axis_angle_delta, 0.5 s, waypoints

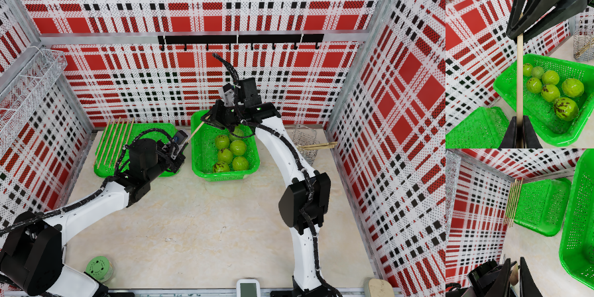R 485 -11 320, 37 80 -47, 22 -56 -80, 8. L 426 62 262, 83 -50 -26, -56 -73 -39, 6. Camera -125 -70 903, 64 0 -77, -1 -100 -1

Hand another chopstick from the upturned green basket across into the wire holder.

right position: -0.1 -0.2 0.4; rotation: 0.11 -0.96 0.27 0.5; gripper: 0.0
left position: -0.2 0.0 0.4; rotation: -0.31 -0.95 -0.04 0.4; gripper: 2.0
